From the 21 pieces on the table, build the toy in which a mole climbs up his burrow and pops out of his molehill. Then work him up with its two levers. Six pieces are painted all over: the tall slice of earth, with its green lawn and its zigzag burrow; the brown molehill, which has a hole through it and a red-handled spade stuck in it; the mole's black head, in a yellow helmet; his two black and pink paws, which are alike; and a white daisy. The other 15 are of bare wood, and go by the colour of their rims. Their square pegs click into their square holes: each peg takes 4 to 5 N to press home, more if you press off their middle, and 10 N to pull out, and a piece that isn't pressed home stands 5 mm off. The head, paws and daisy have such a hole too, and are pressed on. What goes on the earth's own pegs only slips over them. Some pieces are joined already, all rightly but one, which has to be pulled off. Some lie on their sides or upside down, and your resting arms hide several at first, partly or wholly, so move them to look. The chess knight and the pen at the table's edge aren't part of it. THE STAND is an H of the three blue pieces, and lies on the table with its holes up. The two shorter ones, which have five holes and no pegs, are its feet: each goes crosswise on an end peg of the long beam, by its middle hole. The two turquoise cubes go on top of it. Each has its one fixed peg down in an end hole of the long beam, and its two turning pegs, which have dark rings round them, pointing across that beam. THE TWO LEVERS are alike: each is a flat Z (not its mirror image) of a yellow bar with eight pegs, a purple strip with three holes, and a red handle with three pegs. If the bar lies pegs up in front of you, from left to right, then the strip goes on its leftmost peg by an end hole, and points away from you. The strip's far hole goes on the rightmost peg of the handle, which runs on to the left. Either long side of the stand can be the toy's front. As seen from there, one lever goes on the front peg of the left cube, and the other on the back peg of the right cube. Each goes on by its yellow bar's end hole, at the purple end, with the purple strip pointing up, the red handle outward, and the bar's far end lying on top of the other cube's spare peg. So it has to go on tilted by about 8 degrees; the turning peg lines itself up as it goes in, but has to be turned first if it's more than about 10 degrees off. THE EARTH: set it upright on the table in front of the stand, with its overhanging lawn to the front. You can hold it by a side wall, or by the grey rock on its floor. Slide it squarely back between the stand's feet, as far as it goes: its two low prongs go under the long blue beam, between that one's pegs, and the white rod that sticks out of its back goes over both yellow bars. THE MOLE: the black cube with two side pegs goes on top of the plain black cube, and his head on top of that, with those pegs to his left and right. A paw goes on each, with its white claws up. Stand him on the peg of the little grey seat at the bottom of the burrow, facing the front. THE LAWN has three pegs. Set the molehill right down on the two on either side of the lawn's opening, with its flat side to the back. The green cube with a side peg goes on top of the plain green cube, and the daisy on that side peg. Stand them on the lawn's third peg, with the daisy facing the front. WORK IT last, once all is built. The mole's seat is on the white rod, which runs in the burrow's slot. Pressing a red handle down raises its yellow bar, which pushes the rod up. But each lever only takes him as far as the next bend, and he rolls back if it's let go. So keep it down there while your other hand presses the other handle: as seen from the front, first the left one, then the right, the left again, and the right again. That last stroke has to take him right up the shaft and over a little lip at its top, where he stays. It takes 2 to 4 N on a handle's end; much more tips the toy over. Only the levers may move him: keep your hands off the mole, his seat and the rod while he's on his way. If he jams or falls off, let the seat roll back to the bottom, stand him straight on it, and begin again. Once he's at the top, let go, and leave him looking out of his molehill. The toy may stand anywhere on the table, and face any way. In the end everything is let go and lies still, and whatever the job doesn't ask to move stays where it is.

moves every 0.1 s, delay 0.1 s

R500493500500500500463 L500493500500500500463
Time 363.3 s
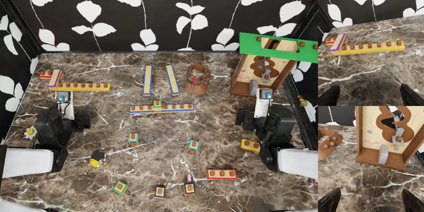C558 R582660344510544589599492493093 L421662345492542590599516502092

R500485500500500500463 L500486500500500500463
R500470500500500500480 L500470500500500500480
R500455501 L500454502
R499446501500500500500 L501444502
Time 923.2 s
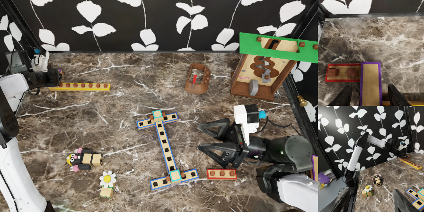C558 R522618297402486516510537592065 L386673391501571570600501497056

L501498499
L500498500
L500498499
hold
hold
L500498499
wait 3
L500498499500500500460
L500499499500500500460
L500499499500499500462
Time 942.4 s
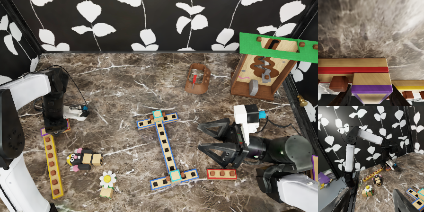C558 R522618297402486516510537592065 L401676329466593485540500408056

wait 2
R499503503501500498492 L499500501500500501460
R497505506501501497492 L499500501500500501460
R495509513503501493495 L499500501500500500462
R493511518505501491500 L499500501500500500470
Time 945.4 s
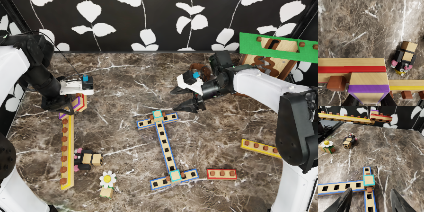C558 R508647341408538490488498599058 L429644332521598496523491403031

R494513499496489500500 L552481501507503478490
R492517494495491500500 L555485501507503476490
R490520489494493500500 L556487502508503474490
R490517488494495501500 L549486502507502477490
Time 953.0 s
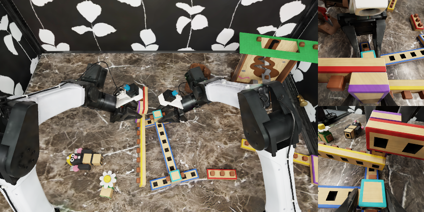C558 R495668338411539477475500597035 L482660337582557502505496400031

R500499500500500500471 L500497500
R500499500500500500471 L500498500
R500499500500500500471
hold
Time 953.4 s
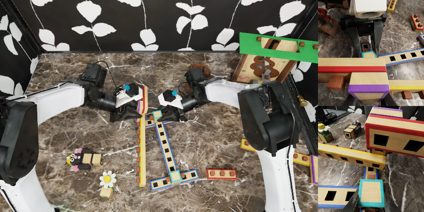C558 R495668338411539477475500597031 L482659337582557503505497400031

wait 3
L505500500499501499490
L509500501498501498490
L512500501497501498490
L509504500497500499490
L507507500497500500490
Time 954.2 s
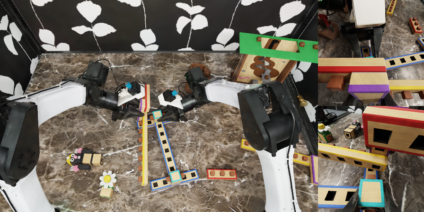C558 R495668338411539477475500597031 L484657337583556502504498400031

L506509502497500500490
L506509502
L507510503
L507512502497499501490
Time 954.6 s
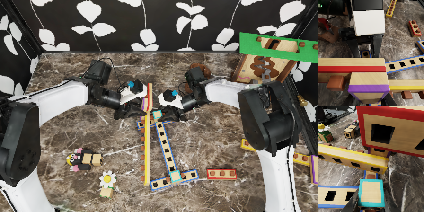C558 R495668338411539477475500597031 L486655337584555502503498400031

L505514502497499501490
L503514502497499501490
L503514502
L503514502
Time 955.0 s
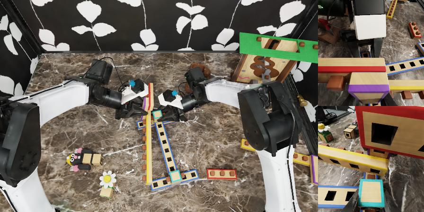C558 R495668338411539477475500597031 L487655338584555502504496400031

L503514502
L503514502
L503514502
L503513501
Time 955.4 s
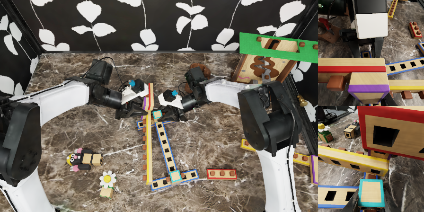C558 R495668338411539477475500597031 L487656338583555502505496400031

L503508500
L504503499
L504501499
L504501499
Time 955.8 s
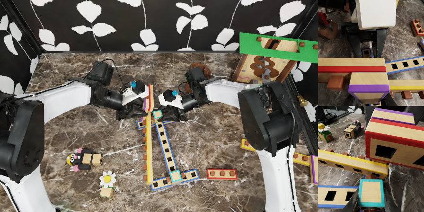C558 R496668338411539477475500597031 L487659338583556501505495400031

L504500499
L503500499
L503500499
L504500499
L504500499
L504500499
L503500499
L503500499
R499496504502500501490 L506506488495503498490
R498493508505500502490 L507510479490504498490
R498493508505500502490 L507511477489504497490
R498493508505500502490 L508511476495504499490
R498493508505500502490 L508511474500504500490
R496489505504499504490 L506514480496503500490
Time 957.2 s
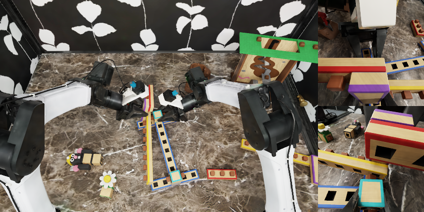C558 R496668338411539477475500597031 L487659338583556501505494400031

R493485501503498505490 L504511490493502501490
R491483499503497506490 L503512494489502501490
R492483500503497506490 L503512491496502503490
R492483500503497506490 L503512488505502504490
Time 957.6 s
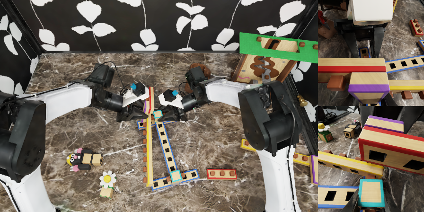C558 R496668338411539477475500597031 L487660337583555500505492400031

R492485502504498506490 L503511486500502502490
R493486504504499505490 L504510486493502501490
R494487504504499505490 L504510486489503501490
R495489503503499504490 L504508487493502501490
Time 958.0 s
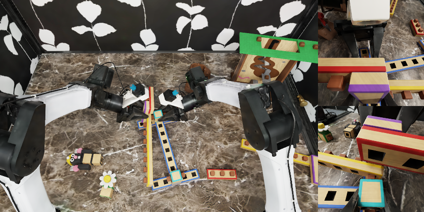C558 R496668338411539477475500597031 L487660337584555501505494400031

R495492502502499503490 L503507489497502501490
R495492502502499503490 L503507488
R495491502503499503490 L503507488
R495491502503499503490 L503507488
R495491502503499503490 L503507488
R495491502503499503490 L503507488
R495491502503499503490 L503507488
R495492502503499503490 L503507488
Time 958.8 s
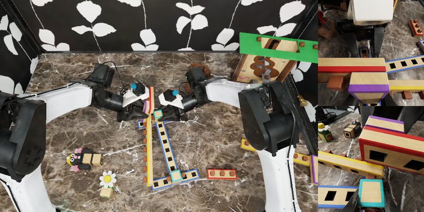C558 R496668338411539477475500597031 L487660337583555500505493400031

R495492502503499503490 L503507489
R496492502502499503490 L503507489498502501490
R496492502502499503490 L503507489498502501490
R496492502502499503490 L503507489498502501490
R496492502502499503490 L503507489498502501490
R496492502502499503490 L503507489498502501490
R498495504503500502490 L505504488497502500490
R500498506503501500490 L507501487497503499490
R500498506503501500490 L507498486497503499490
R500499507504501500490 L508496486497503498490
R500500507503501500490 L508493486497503498490
R501500506503501499490 L508490486497503498490
R500501506503501499490 L508490486497504498490
R501501506503501499490 L508490487497504498490
R500499506503501500490 L507493487497503498490
R500497506503500500490 L506497487497503499490
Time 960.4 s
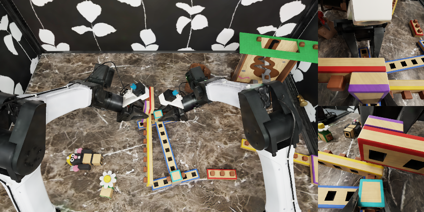C558 R496668338411539477475500597031 L488660337584555500504493400031

R499495505503500501490 L503503490498502501490
R498492503503500503490 L501508491498501502490
R498492503503499503490 L501508491497501502490
R497488503503499504490 L500512490496500503490
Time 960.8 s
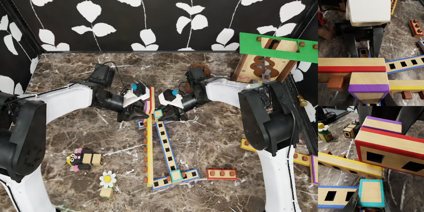C558 R496668338411540477475500597031 L488660337584555500504494400031

R496485503503499505490 L499515489496500504490
R496484503503499506490 L498517489495500505490
R497486504504499505490 L500515487494501504490
R497487505504499505490 L501513485494501503490
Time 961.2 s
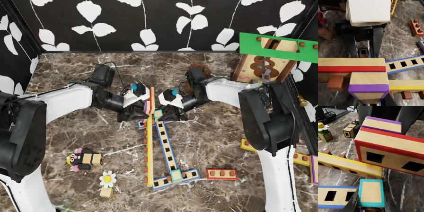C558 R496668338411540477475500597031 L488660337584555500504494400031

R497488506505499504490 L502512484494502503490
R498489505504500504490 L502511486495502502490
R498491504503499503490 L502509489496501502490
R498491504503499503490 L502509489496501502490
R498491504503499503490 L502509488496501502490
R498491503503499504490 L501509488495501502490
R498491503503499504490 L501509488495501502490
R497491503503499504490 L501509488495501502490
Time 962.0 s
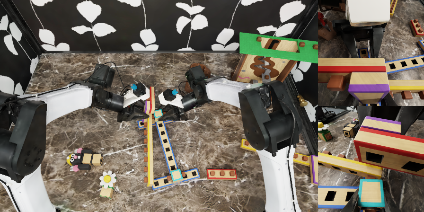C558 R496668338411540478476500597031 L488660337584555501504495400031

R497491503503499504490 L501509488495501502490
R498491503503499504490 L501509488495501502490
R498491503503499504490 L501509488495501502490
R497491503503499504490 L501509488495501502490
R497491503503499504490 L501509488495501502490
R497491503503499504490 L501509488495501502490
R497491503503499504490 L501509488495501502490
R497491503503499504490 L501509488495501502490
R497490503503499504490 L503509488496499499490
R496489504504499504490 L504510488496496495490
R495490503503499503490 L504508490493494493490
R495491502503499503490 L504507493489494491490
R495492502503499503490 L504506495486494490490
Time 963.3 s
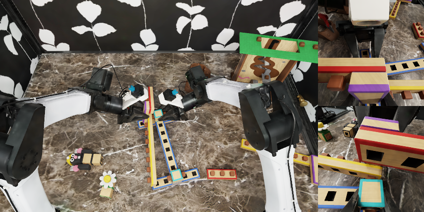C558 R496668339411540478476500597031 L488660337586551505509495401031

R495492501502499503490 L504504496485494490490
R495494499502499502490 L505502497491492488490
R495497497501498502490 L505499499496491487490
R494497496500498501490 L505497498501491489490
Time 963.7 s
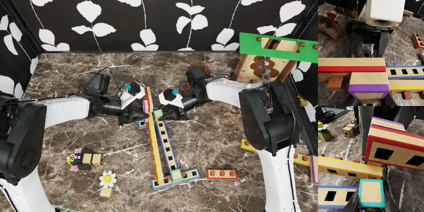C558 R496668339411541478476500597031 L488661338590543509517485403031

R494498496 L505496499503492492490
R490496492500497502490 L511491499504496495490
R487495489500495504490 L517487499505501497490
R482493485500494505490 L520483497506501495490
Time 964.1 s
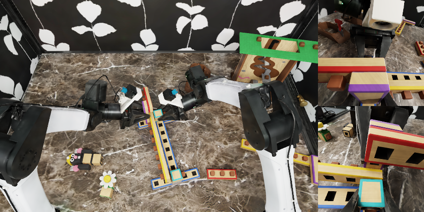C558 R496668339411541478476500597031 L488661338592535516523485404031

R477490480500492506490 L523478495510501492490
R477490480500492506490 L524477496510507496490
R477490480500492506490 L525476498509513500490
R477490480500492506490 L524477498509511500490
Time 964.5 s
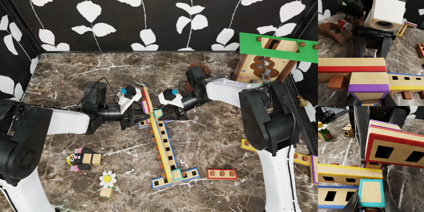C558 R496668339411541478476500597031 L489661338592534518525485404031

R477490480499492506490 L523478496509508497490
R483494484500494504490 L515485496508504496490
R488496489500496503490 L509491496506502498490
R492498492500497502490 L505494497504501499490
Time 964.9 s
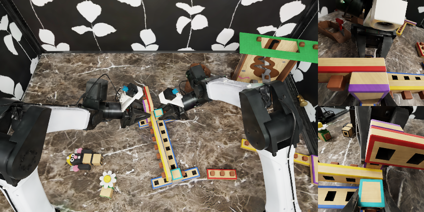C558 R496668339411541478476500597031 L489661338592536517523484404031

R495500495500498501490 L502498497501500500490
R498501497500499501490 L500500498500499501490
R499501498 L499501498
R501502499500500500490 L497504498498498502490
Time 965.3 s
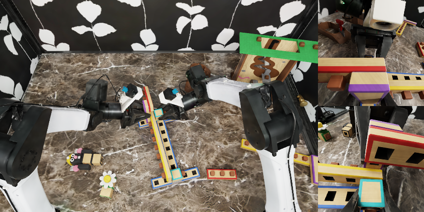C558 R496668339411541478476500597031 L489661338592535517524485404031

R503503501500501499490 L495506498497497503490
R505504502 L494507498497497503490
R502503500 L495505498497498503490
R500502499500500500490 L497503498498498502490
R500502499 L497503498498498502490
R500502499 L497503498498498502490
R501502499 L497503498498498502490
R501502499 L497503498498498502490
R501502499 L497503498498498502490
R501502499 L498503498498499502490
R501502499 L498503498
R501502499 L498503499
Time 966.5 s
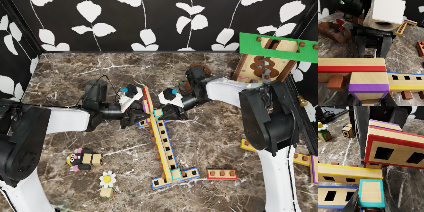C558 R496668339411541478476500597031 L489661338592535518524486404031

R501502499 L498503499
R502502499 L498503499
R501502499 L498503499
R501502499 L498503499
R501502499 L499503499
R502502500 L499502500
R502502500 L499502500
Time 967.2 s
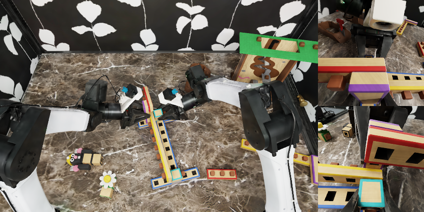C558 R496668339411541478476500597031 L489661338592536518524486404031

R502502500 L499502500
R502502500 L499502500
R502502500 L499502500
R502502500 L499502500
R502502500 L499502500
R502502500 L499502500
R502502500 L499502500
R502502500
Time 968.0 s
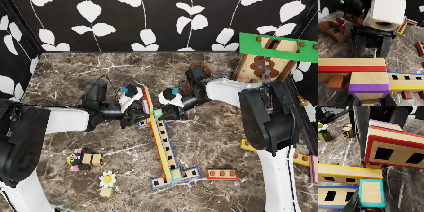C558 R496668339411541478476500597031 L489661338591536518524486404031

R501501500500500500528 L499501500499499500519
R500500500500500500528 L499500501499499500519
R500500500500500499524 L499500501500499500517
R503504498497501497500 L498494507504499499500
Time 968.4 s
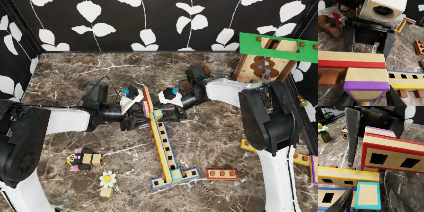C558 R495666340410538478475496597057 L489662336591539515524481405048

R510499498496501495500 L492490508506499499500
R516494500496502495500 L486488507506498499500
R528486500496503493500 L476483505506498498500
R538481498496503491500 L469477504507499498500
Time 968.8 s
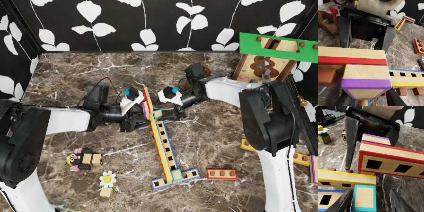C558 R495664340410537478474494596057 L488663335590540514524478405048

R538485497495504491500 L472477505508499497500
R542497490496506487500 L479478506510500497500
R545512481495508482500 L486481505510501497500
R551522475495509479500 L487483506510501497500
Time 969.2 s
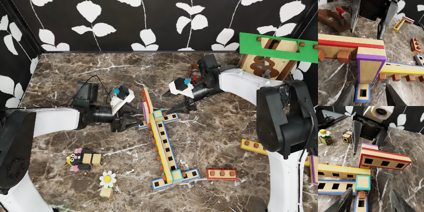C558 R504655342409538484479490597057 L481661333590541514525477406048

R554526475495510476500 L488483508510500497500
R557527478496511475500 L491483510510500497500
R557527477496512474500 L493483510511500497500
R556526475496511474500 L494483511511499497500
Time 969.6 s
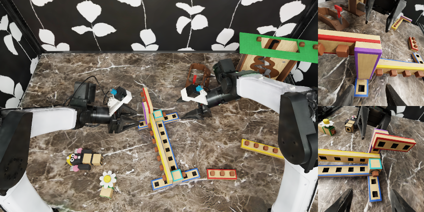C558 R516656337413550493486490599057 L479661332590541513524476406048

R557525474496511474500 L494482513511499497500
R557524475495510474500 L494483513511499497500
R558523473494510474500 L494483513511499497500
R558523470492510474500 L494483514511499497500
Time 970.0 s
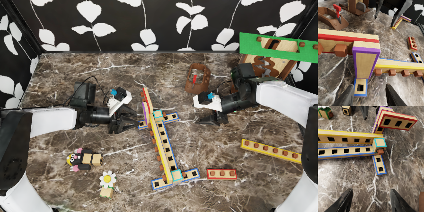C558 R530656333422562505496487599057 L479661332590541512524475406048

R558523466490510474500 L494483514511499497500
R559522464489510474500 L494483514512499497500
R560521463488510474500 L494482514512499497500
R559520461487510475500 L495482515512499497500
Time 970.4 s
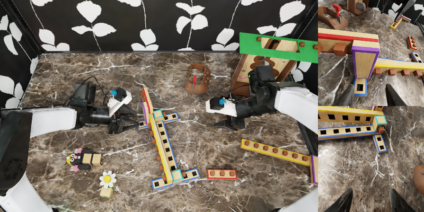C558 R543656329434574514504484599057 L479661332590541512524475406048

R559519460486509475500 L495482515512499497500
R559519458485509475500 L494482515512499497500
R558519457484508475500 L494482515511499497500
R558518456482508476500 L494482515511499497500
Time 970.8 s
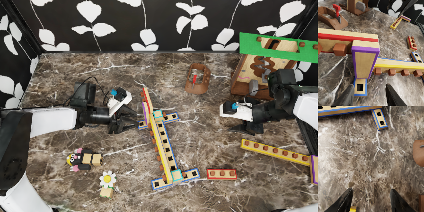C558 R558656325448583521512482598057 L479661331590541512524475406048

R558517455481508476500 L495482515512498497500
R558516454481508477500 L495482516512498497500
R558514455480508477500 L495481516512498497500
R557512455480507477500 L495482516512498497500
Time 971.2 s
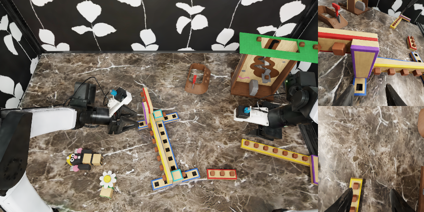C558 R572656321465591522519483597057 L479661331590541512524475406048

R556512455479507478500 L495482516512498497500
R555509458480507479500 L495482516512498497500
R551506461480506480500 L495482516512498497500
R545504464481505482500 L495482516512498497500
